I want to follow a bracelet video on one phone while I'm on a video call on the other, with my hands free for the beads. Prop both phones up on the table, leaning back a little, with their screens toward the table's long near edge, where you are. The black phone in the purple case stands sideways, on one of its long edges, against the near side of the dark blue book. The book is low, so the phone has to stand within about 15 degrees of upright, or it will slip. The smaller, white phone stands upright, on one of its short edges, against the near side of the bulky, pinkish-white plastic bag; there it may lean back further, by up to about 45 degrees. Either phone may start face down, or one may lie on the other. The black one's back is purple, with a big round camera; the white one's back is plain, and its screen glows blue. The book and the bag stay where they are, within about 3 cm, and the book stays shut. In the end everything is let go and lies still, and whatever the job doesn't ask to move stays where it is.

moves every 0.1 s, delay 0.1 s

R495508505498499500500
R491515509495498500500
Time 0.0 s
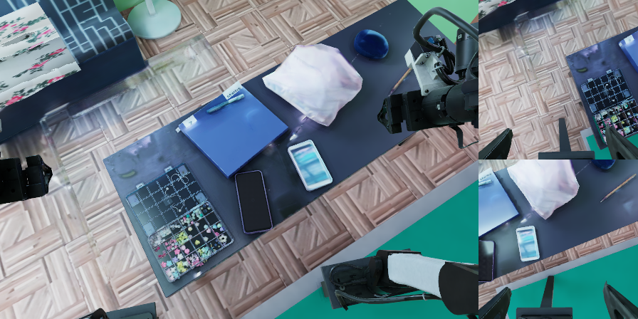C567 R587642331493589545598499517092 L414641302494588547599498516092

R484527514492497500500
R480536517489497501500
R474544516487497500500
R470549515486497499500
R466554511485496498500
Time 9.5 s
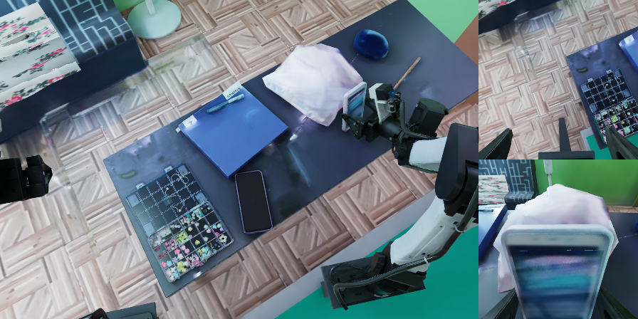C567 R587700371443534575580502559074 L414641302494588547599498516092

R496490504
R497490504
R500490504
R501490504
R502491504
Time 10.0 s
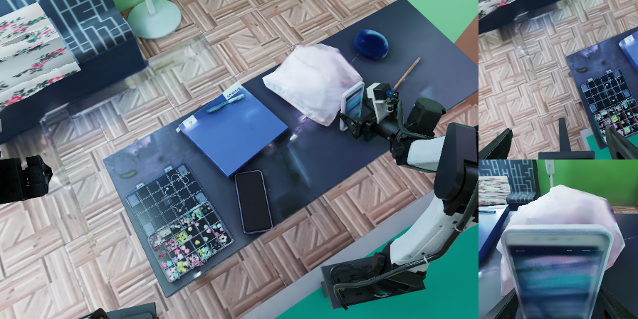C567 R586700371442533575580503560074 L414641302494588547599498516092

R502491504
R501491504
R501492504
R501492503
R501493502
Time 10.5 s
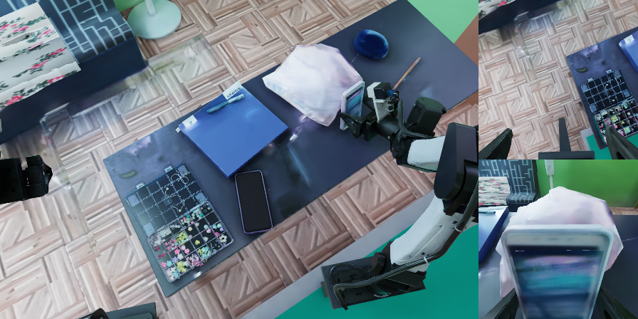C567 R586699371442533575580503560074 L414641302494588547599498516092

R501495502
R501497501
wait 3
R498501502
R496501504
R496501505
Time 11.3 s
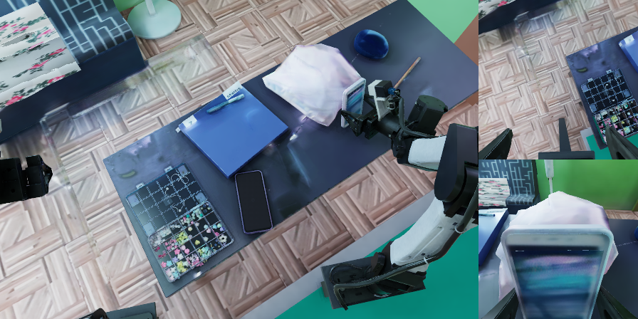C567 R586697372443532576580501560074 L414641302494588547599498516092

R496502506
R496503507
R497505506
R499508504
R500512502
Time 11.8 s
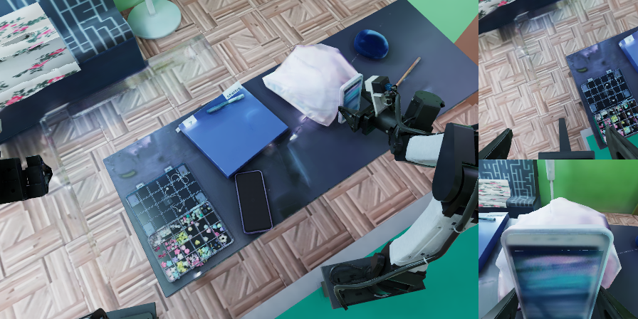C567 R584695374442530576579499561074 L414641302494588547599498516092

R500514501497501500490
R500516500496500500490
R500518500496500501490
R500519500496500501490
R500522499496500501490
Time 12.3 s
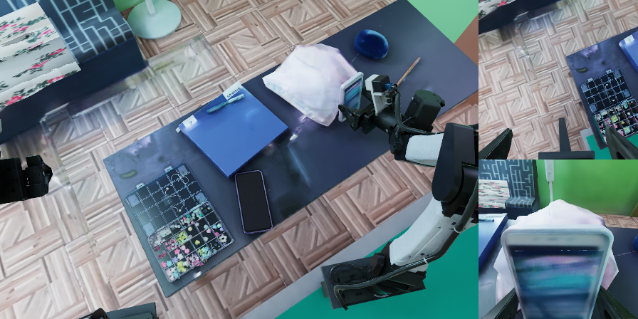C567 R584694375443530576580498561074 L414641302494588547599498516092

R500523499495500501490
R500523498495500501490
R500523498495500501490
R499523498496500501490
R500523498496500501490
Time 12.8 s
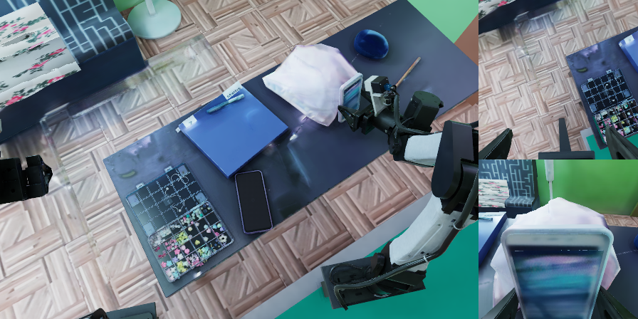C567 R584696375443529576580498561074 L414641302494588547599498516092

R499524497495500501490
R499525496494500501490
R499523496495500501490
R499522496495500501490
R499522496495500501490
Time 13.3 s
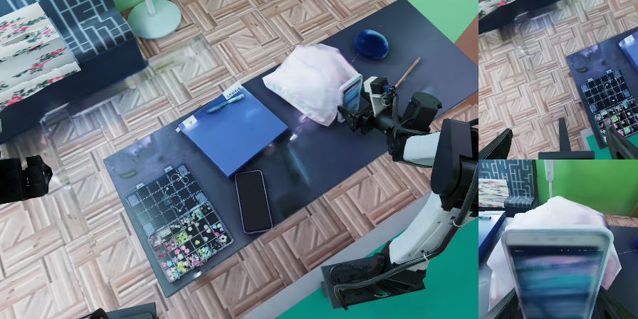C567 R584697375443529577580497561074 L414641302494588547599498516092

R499522496494500501490
R499522496494500501490
R499519496495500501490
R499514496496500501490
R500500500500500500490
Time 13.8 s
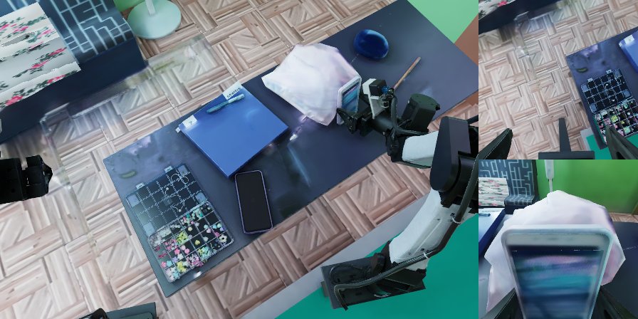C567 R584700375442530576580499561074 L414641302494588547599498516092

hold
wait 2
R500500500500500500518
R500501500500500500518
R500500500500500500515
hold
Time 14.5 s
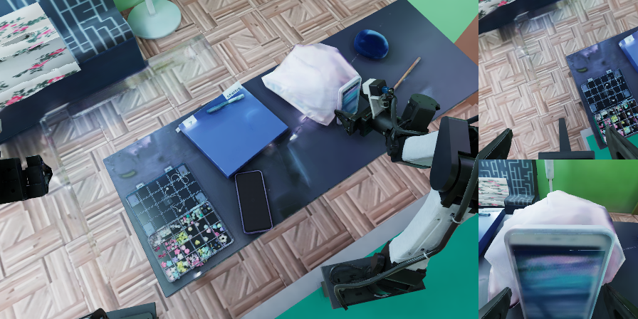C567 R584700375442530576580499561091 L414641302494588547599498516092

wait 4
R502499497
R505498494
R508496489
R510494484
R515490478
R518484476
R518473476503499499500
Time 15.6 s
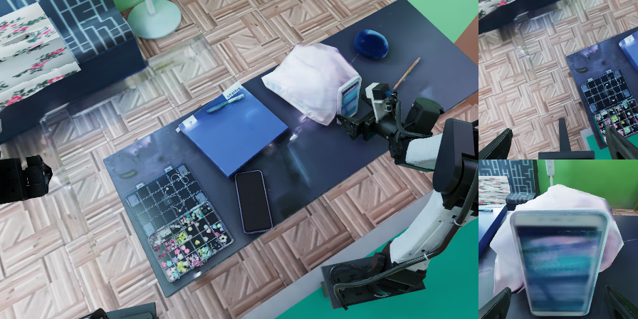C567 R587700372442532575580501561091 L414641302494588547599498516092

R516468477503499499500
R513460478504499499500
R510457477503498499500
R496460479497498502500
R484461484493498504500
